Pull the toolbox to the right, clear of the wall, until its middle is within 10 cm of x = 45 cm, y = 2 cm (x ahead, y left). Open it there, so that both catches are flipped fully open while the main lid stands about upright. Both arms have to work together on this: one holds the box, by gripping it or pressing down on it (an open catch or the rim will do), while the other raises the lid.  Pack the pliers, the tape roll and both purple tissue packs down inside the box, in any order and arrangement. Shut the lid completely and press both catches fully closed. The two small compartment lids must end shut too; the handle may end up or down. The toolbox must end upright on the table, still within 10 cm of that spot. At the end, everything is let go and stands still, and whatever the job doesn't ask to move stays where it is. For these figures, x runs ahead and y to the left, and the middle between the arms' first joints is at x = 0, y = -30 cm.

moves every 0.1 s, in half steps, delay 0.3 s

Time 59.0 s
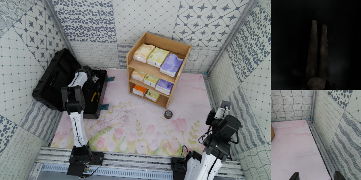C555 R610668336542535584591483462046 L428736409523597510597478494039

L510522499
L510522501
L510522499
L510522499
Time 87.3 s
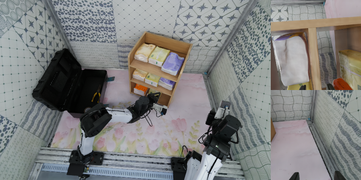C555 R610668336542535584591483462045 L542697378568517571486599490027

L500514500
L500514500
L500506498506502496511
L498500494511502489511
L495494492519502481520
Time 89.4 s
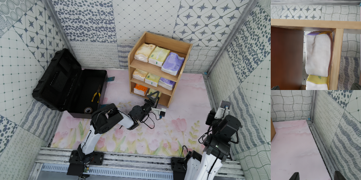C555 R610668336542535584591483462045 L540692375567478571515598516089

L498498498
L498498498
L498498498
L498498498
L498498498
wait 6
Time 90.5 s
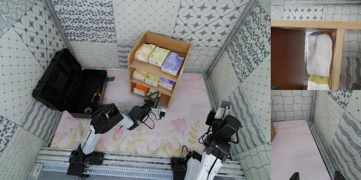C555 R610668336542535584591483462045 L540692374567477570515597518089

hold
L511504513
L522506527500500498500
L539506541
L546502555502498496500
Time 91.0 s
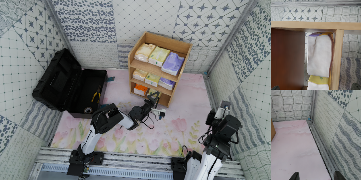C555 R610668336542535584591483462045 L540692374568477570515597518089

L538490551
L529482542
L518468527
L513454519
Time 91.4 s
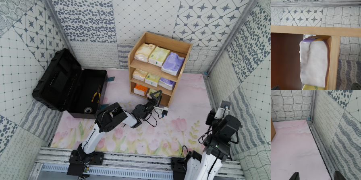C555 R610668336542535584591483462045 L546693380567474570517597520089

L509448515
L507430516
L512426531490500505500
L519430547483500511500
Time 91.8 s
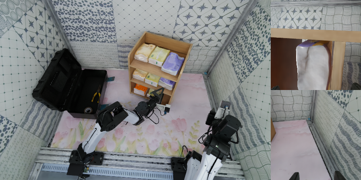C555 R610668336542535584591483462045 L548694383568478570514597518089

L524446556473500520500
L528466560468500526500
L521484547471500522500
L512502533473500518500
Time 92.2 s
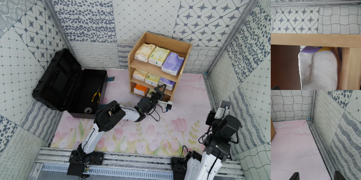C555 R610668336542535584591483462045 L552689388569486571507599512090

L503524520479500514493
L501542514481500511493
L499556508483498513494
L498574506481498515500
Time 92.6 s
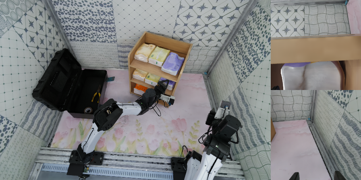C555 R610668336542535584591483462045 L555692394570503572496600500087

L492570495483498515500
L487576483483500515500
L480568465483500515500
L475560452483500515500
